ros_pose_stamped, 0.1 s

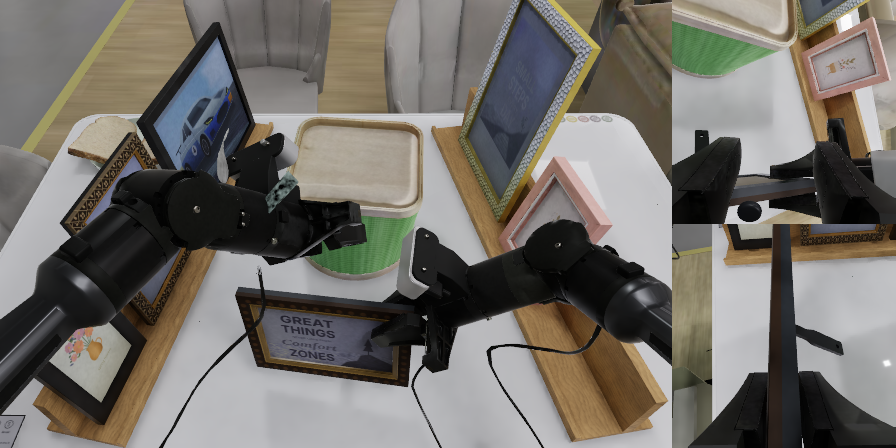R 313 -49 177, 9 75 -66, 98 -18 -8, 15. L 362 14 277, 44 -56 -70, -20 -82 54, 43. Camera 3 6 706, 67 1 -75, 0 -100 -1
right_pose: {position: {x: 0.3132, y: -0.0489, z: 0.1768}, orientation: {x: -0.711, y: -0.569, z: -0.293, w: 0.291}}
right_gripper: {position: 0.0145}
left_pose: {position: {x: 0.3618, y: 0.0138, z: 0.2773}, orientation: {x: 0.921, y: -0.027, z: 0.248, w: 0.299}}
left_gripper: {position: 0.0429}

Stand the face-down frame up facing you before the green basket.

right_pose: {position: {x: 0.2973, y: -0.0361, z: 0.1717}, orientation: {x: -0.708, y: -0.528, z: -0.258, w: 0.392}}
right_gripper: {position: 0.0000}
left_pose: {position: {x: 0.3617, y: 0.0137, z: 0.2774}, orientation: {x: 0.921, y: -0.028, z: 0.248, w: 0.299}}
left_gripper: {position: 0.0441}
